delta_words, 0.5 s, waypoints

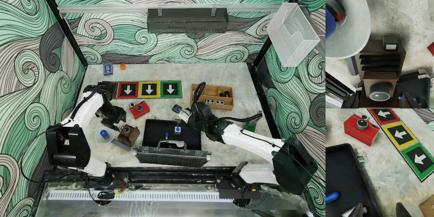R 70 752 413, -57 59 56, 51 -28 81, 37. L -219 772 374, 22 97 -11, 44 0 90, 51. Camera 888, -1 85 52, 100 2 0

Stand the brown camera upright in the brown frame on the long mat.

R right 0 open 1 L right 4 down 17 away 4 tipaway 1 tipright 1 open 40
